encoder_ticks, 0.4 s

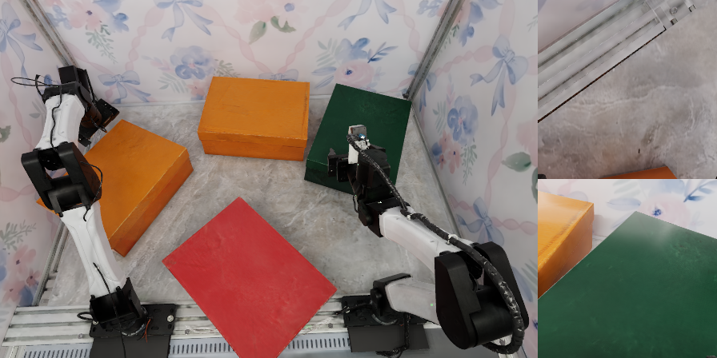R joints 13 69 28 22 12 -3, 376 -259 176, 95 -1 -32, 3 -99 12, 94. L joints 16 138 130 -58 -8 -39, 541 481 111, 36 24 -90, 80 -58 16, 93. Camera -130 -29 858, 53 -1 -85, -4 -100 -1
2191,2837,2366,2298,2186,2018,94,2231,3614,3532,1388,1961,1608,93

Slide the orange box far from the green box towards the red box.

2191,2837,2366,2298,2186,2018,94,2207,3627,3513,1339,1977,1645,94
